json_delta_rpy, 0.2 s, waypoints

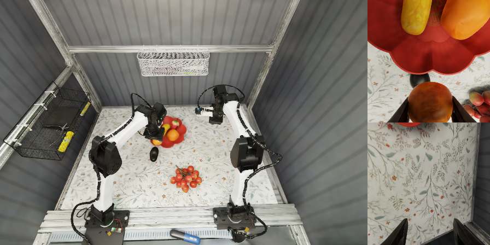R 462 -238 193, 36 12 -93, 93 -14 34, 58. L 370 81 127, 6 -5 -100, -23 -97 4, 46. Camera -129 -63 893, 63 -1 -78, -2 -100 -1

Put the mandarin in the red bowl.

{"right": {"position": {"x": 0.5, "y": -0.2, "z": -1.4}, "rotation": {"roll": -0.1, "pitch": 0.2, "yaw": -0.2}, "grip": 0.62}, "left": {"position": {"x": 37.0, "y": -25.3, "z": -23.0}, "rotation": {"roll": 0.6, "pitch": -5.0, "yaw": -5.1}, "grip": 0.00}}
